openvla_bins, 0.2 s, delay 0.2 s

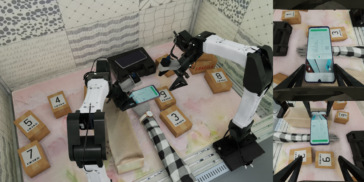R 132 -44 950, -64 68 37, -42 -71 57, 92. L -25 32 922, 59 24 77, 44 70 -56, 74. Camera 909, 0 -62 -78

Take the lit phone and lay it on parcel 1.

128 128 128 128 128 128 255 128 128 128 128 128 128 95
